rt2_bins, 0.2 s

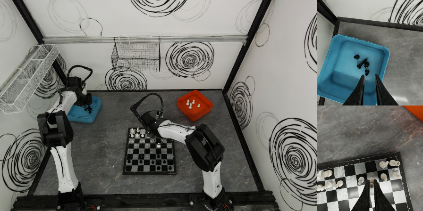R 353 -64 64, 48 -6 -87, -19 -98 -3, 8. L 568 383 101, 50 8 -86, 13 -99 -1, 23. Camera -135 -55 896, 64 -2 -77, -2 -100 0

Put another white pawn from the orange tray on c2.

0 128 128 128 128 128 128 243 131 132 124 128 128 130 190
